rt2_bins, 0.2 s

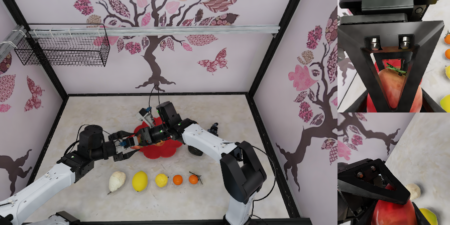R 288 72 209, -11 91 -40, 53 -28 -80, 48. L 289 73 203, 49 -76 -42, -83 -27 -49, 60. Camera -124 -58 889, 64 -1 -77, -2 -100 0

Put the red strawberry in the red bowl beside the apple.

0 127 129 128 128 128 128 189 128 128 128 128 128 128 33
